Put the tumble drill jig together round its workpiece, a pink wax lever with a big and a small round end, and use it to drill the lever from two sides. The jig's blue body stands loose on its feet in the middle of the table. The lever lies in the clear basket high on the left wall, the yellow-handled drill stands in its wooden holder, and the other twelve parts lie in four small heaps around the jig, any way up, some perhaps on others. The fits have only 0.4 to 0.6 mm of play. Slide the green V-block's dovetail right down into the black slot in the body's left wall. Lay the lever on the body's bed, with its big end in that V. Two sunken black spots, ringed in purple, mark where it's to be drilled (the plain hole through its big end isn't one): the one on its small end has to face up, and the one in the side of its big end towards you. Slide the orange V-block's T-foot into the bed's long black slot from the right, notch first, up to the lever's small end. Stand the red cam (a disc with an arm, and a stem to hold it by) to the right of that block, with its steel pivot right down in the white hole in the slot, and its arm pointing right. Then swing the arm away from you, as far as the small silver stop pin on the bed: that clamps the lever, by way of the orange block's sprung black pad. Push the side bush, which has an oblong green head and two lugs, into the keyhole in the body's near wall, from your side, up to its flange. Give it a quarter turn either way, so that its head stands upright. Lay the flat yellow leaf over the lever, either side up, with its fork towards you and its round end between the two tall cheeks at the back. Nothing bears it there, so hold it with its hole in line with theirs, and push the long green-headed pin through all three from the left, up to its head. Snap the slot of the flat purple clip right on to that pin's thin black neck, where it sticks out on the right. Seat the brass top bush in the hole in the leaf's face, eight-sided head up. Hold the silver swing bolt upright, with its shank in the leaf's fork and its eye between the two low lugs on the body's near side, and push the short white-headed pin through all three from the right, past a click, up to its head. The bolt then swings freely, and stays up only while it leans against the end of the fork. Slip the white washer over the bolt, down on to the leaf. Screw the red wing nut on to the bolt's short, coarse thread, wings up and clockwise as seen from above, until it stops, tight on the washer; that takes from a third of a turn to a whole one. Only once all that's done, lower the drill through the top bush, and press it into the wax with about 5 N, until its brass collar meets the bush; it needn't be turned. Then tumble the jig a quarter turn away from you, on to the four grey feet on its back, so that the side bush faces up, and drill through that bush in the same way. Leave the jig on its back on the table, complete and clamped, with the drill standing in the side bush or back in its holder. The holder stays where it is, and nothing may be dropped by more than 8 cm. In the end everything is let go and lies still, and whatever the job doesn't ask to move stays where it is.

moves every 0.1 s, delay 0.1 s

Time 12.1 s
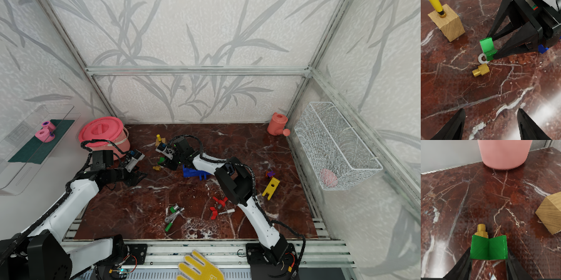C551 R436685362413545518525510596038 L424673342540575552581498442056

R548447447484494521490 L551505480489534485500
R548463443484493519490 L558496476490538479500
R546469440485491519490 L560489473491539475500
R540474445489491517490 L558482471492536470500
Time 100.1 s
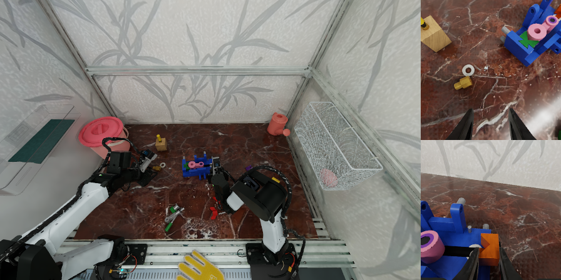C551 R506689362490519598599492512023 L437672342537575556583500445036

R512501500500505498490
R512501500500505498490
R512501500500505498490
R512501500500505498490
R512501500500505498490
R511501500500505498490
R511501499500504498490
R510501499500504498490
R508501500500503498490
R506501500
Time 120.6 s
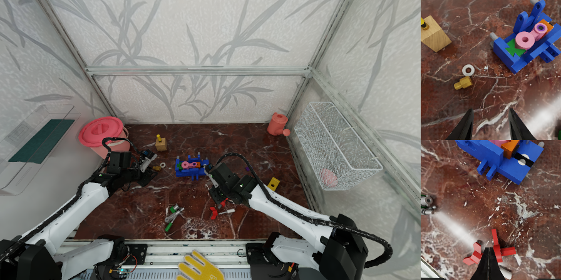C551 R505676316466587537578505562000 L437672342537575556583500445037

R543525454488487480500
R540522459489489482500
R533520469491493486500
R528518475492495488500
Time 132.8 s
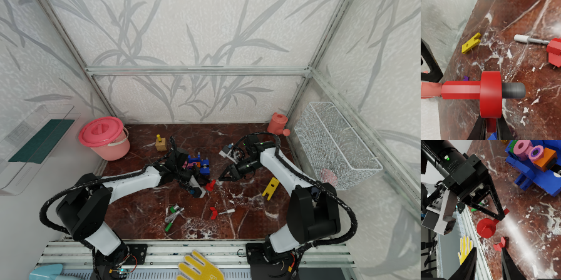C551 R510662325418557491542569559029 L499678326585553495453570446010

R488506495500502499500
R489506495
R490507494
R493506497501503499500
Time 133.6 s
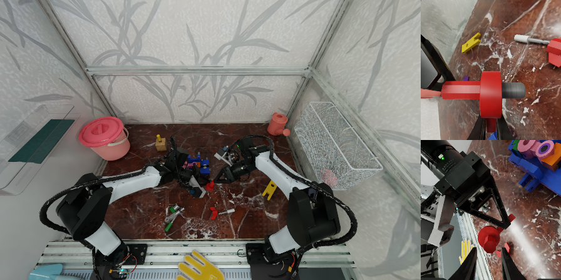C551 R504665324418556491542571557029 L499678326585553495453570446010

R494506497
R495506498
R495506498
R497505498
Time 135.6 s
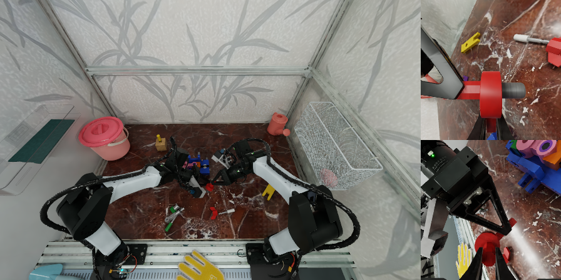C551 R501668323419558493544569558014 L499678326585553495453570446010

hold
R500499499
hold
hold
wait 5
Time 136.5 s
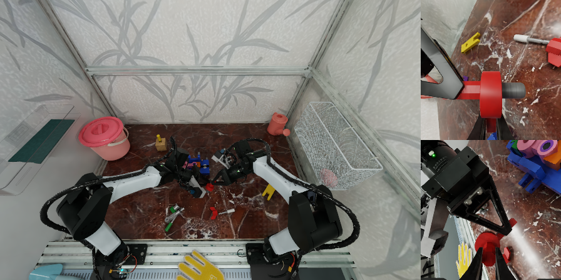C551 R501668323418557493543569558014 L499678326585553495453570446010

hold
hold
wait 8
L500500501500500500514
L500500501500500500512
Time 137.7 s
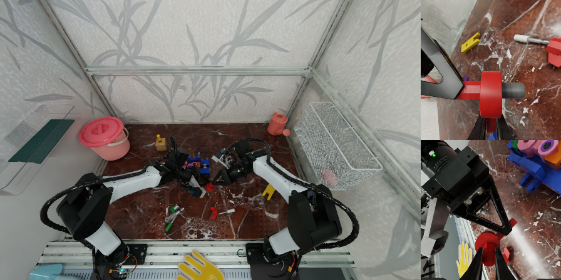C551 R501668323418557492543569558014 L499678326585553495453570446010

L500500501500500500510
hold
R500500502
R500500502
R500500502
R500501502
R500501502 L487493500
R500501502 L475485501
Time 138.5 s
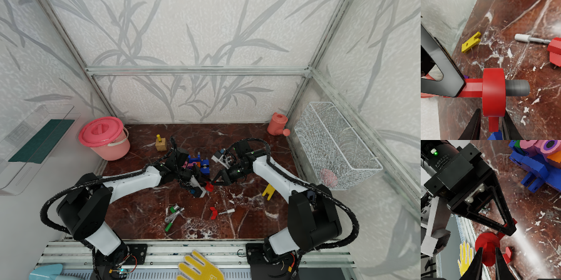C551 R501667322418557491542570557014 L499678326585553496453570446021

L460481505495493501500
L453475505492487502500
R498488509498504493490 L450480506485478503500
R496475517494507487490 L448493506477470504500
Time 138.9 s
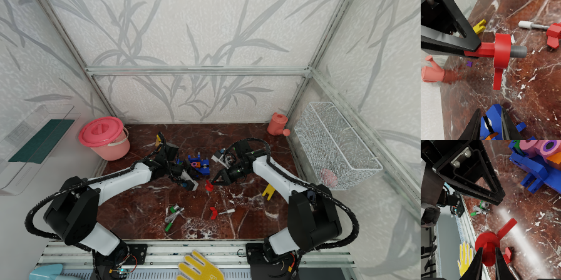C551 R501667323418557492543570557014 L488672333584554504460568439021

R496462522491513479490 L446506506472463505500
R500462520487519472490 L444512506470459505500
R506480516484526466490 L444510505471457503500
R511498515484531462490 L444508505472456501500
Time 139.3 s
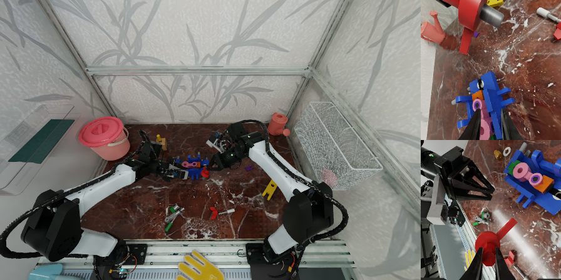C551 R496651333426568500558563552014 L472670338578559522485551416021

R514515518487537462490 L443508503473455498500
R516522523491540462490 L443509501474455497500
R516521529498543466490 L443510497475454496500
R514517535505545469490 L444510495476454495500
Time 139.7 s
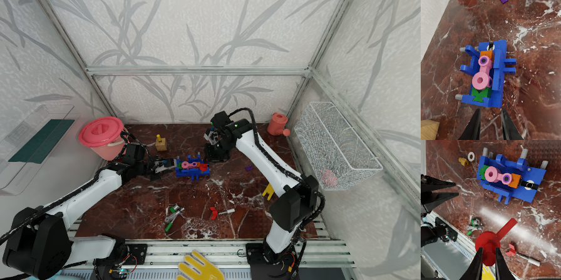C551 R494650339453588510586544525014 L456670342565565540526530408021

R513516537510546472490 L448511492478456494500
R510514540514546474490 L451512490480459493500
R508524540517546476490 L460512489484465494500
R507533540519546476490 L467511489487471495500
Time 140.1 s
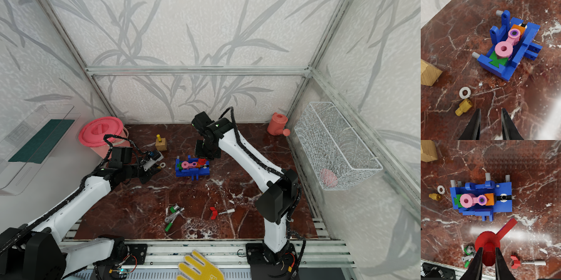C551 R491655349482594529598521492014 L441670343549570552564511424021

R509544534517540477490 L475509489490477496500
R508547531517534479490 L479508490492481497500
R511541525515525483490 L486507490494488498500
R512532521514519487490 L492507491496493499500
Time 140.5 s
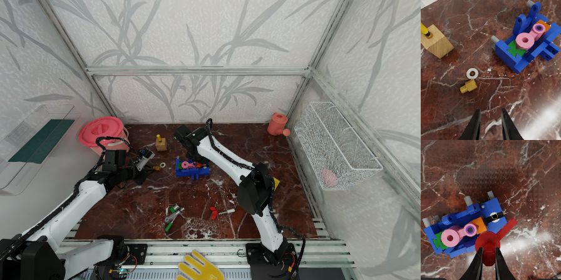C551 R489671356513591539592503462014 L435671343540573556580502440021

R513522516512513490490 L495507491497496500500
R514521511509508492490 L497506492498498501500
R514517507506505492490 L497506492
R512513505504504493490 L497505492
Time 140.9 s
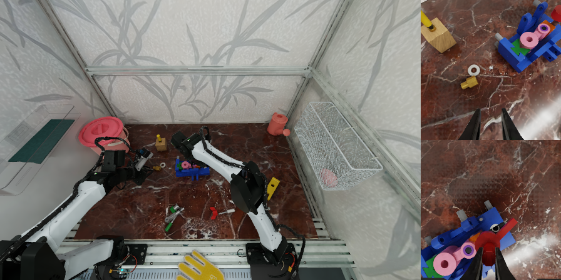C551 R489678360522587544588502452014 L434671343539573556583500444021

R511507505504503493490 L498504493
R512507503503502493490 L499502496
R513508503502502492490
R513508502502502492490
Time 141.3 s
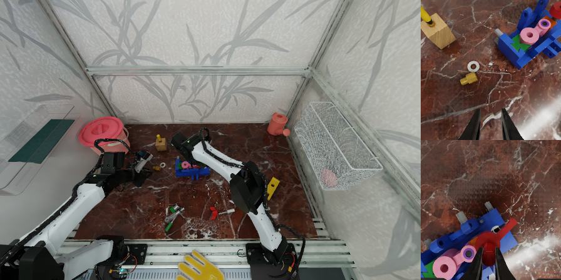C551 R489678360522586545587503451014 L433672341537574556583500444021

R512507502501502493490
R510507501501501494490
R507504501500501496490
R504500501
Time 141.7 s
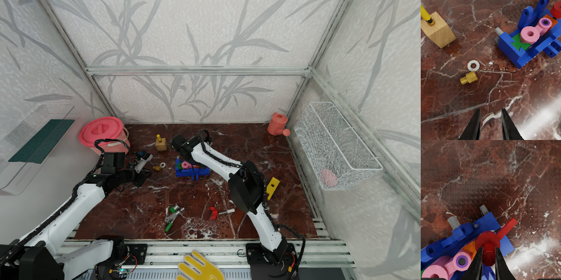C551 R492681361527585546587499450014 L433672341537574556583500444021

R502497501
R501497501
R500496501
R499497501
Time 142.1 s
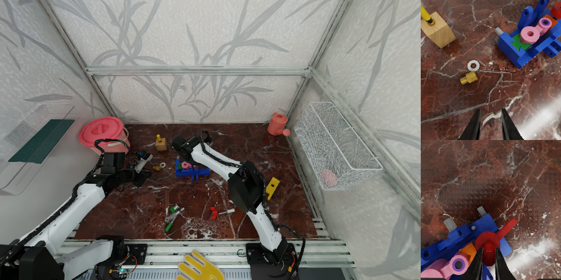C551 R492681361528584546587498450014 L433672341537574556583500444021

R499497501
R499497501
R499497501
R498497501
R498498500
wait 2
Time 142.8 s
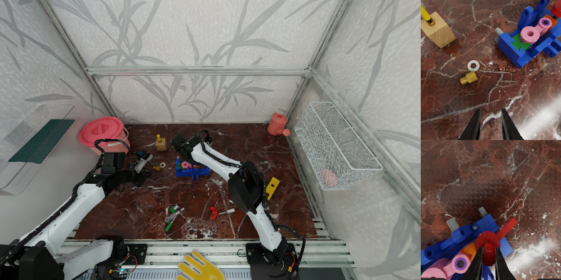C551 R492680361528584546587499450014 L433672341537574556583500444021

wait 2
R501503500
R503506500
R503506500
R503509498
R502510498
R501508499
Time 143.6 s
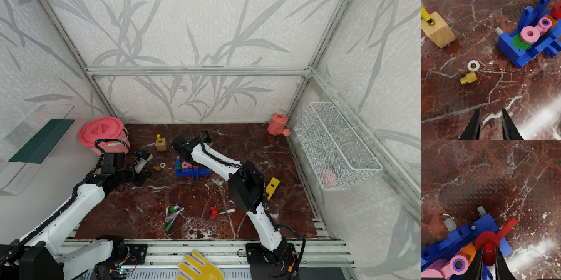C551 R492681361528584546587498450014 L433672341537574556583500444021

R501505499
R501504499
R502504498
R502504498
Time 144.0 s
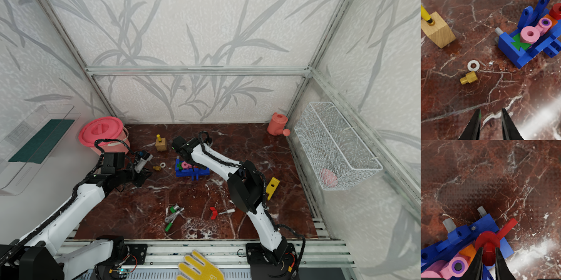C551 R492682361528584546587499450014 L433672341537574556583500444021

R502504498
R502502498
hold
R501499498
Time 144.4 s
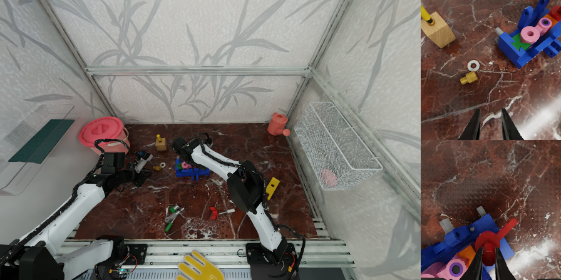C551 R492683361529584546586498450014 L433672341537574556583500444021

R501497498
R499496499
R499496499
R499496499
R499496499
R499496499
R499496499
R500497500
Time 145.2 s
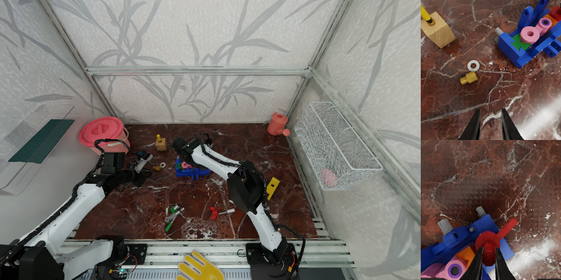C551 R492684361528584546587499450014 L433672341537574556583500444021

hold
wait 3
R502499500
R504499501
R503499501
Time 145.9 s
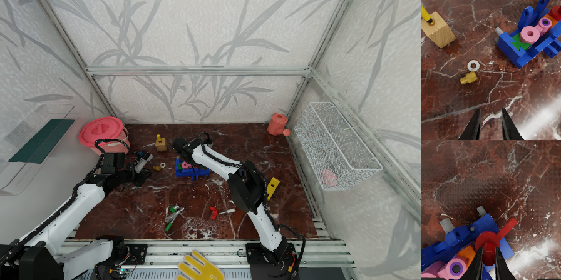C551 R492683361527584546587499450014 L433672341537574556583500444021

R503500501
R502501501
R502501501
R502501501
R502501501
R502502501
R502501501
R501501501
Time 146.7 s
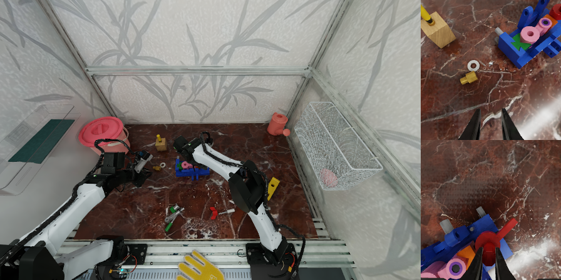C551 R493683361527585546587499450014 L433672341537574556583500444021

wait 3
R500502500500499499490
R499503500501499498490
R499503500
R499502500
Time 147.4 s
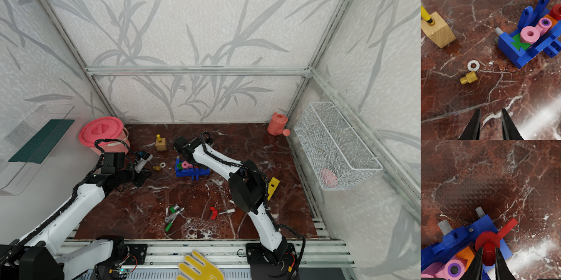C551 R493683361528584546587499450014 L433672341537574556583500444021

R500502501
R500503501
R500504501
R500505501
R501505501
R500506501
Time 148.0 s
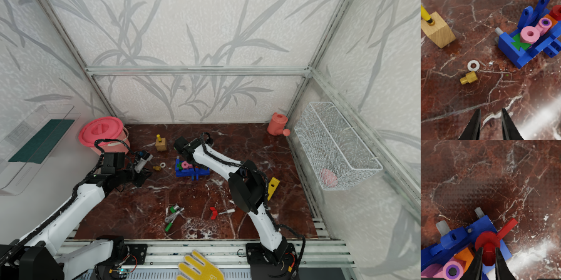C551 R493684361528584546587498450014 L433672341537574556583500444021

R500506501
R500507501
R500509501
R500512501
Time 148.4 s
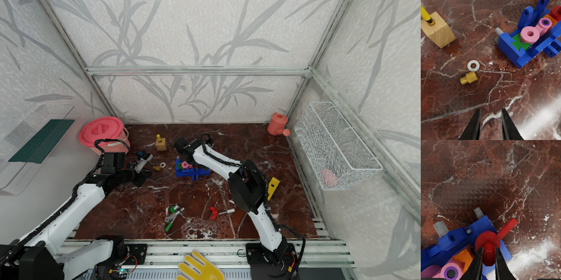C551 R494684361528584546587498450014 L433672341537574556583500444021

R500513500
R499512500
R499513500
R500512500
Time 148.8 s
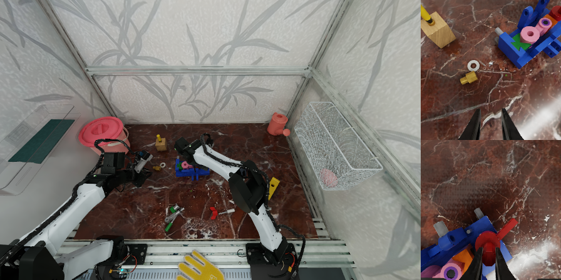C551 R494684361528584547587499450014 L433672341537574556583500444021

R500512501
R500513500
R499512500
R500500500500500500490
hold
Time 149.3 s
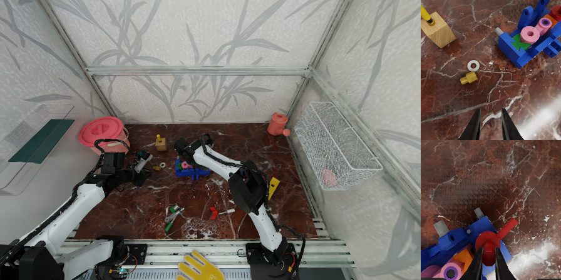C551 R494684361528583547587499451014 L433672341537574556583500444021

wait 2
R499500499
R499498499
R498498500
R496498500
R496498501
R496498501
R496498501
R497498501
R497498502
R496498501
R496498502
R496500502
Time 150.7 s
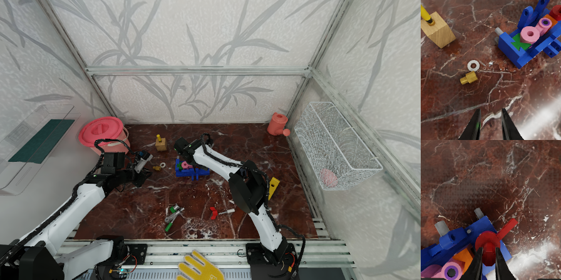C551 R494683361528583547587499451014 L433672341537574556583500444021

R497503501
R498504501
R498504501
R498503500
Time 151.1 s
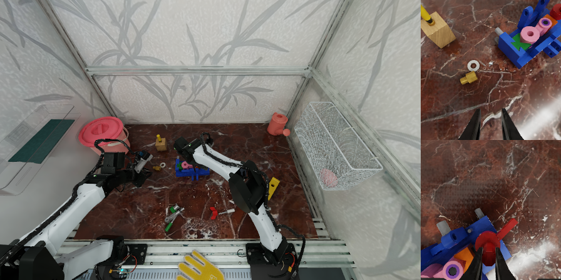C551 R494683361528584547587498451014 L433672341537574556583500444021

R498501500
R498500501
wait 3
R498500500
R496501499499500501490
R497501500
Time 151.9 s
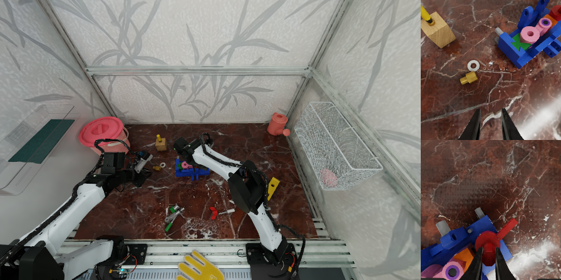C551 R493684361528584547587498451014 L433672341537574556583500444021

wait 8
R501501499
R501502499
R501502499
R501503499
R501503499
R500504499
R500505499
R500506499
R500507499
R501509499
R500511499
R500513499
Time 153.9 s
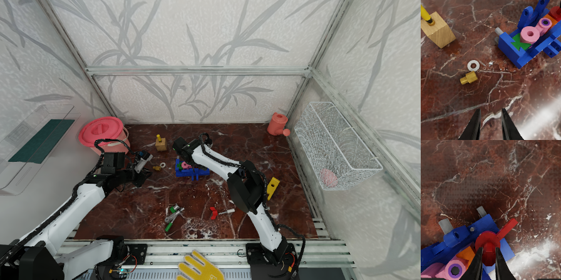C551 R492684361528584547587499451014 L433672341537574556583500444021

R500514499
R501514499
R501513499
R500500500
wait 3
R501500500
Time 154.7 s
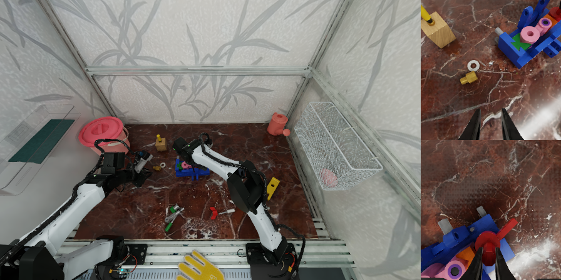C551 R492684361528584547587499451014 L433672341537574556583500444021

R502500501
R502499501
R502500500
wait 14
R501499500
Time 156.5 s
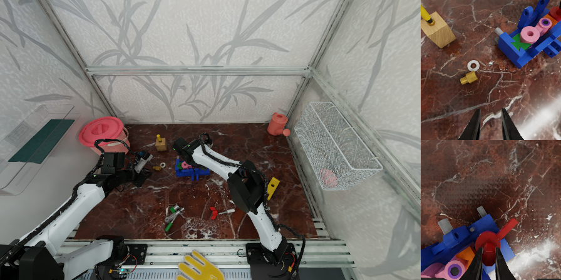C551 R492684361527584547587499451014 L433672341537574556583500444021

R501498500501500499490
R501498500
R502498500
R502498500
R502498500
R502498500
R502498500
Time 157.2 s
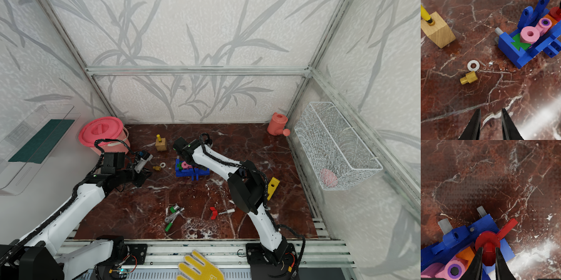C551 R492684361527584547587499451014 L433672341537574556583500444021

R502498500
R502498500
R501498500
R501498500
R501498500
R501498500
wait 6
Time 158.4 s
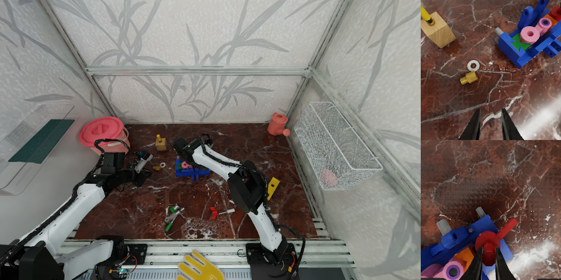C551 R493684361528584547587498451014 L433672341537574556583500444021

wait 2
R500499500
hold
R500500500
hold
R500501499
hold
R500502499
R499502500
R499503500
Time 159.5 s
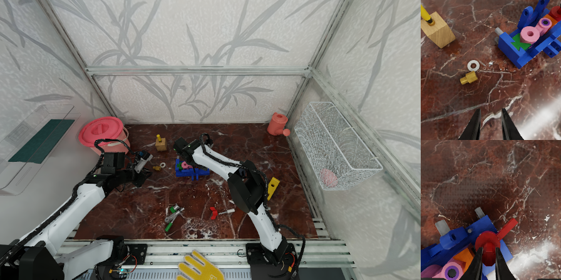C551 R493684361528583547587498451014 L433672341537574556583500444021

R499504500
R499505500
R499507500
R499509500
R499511500
R499513500
R499513500
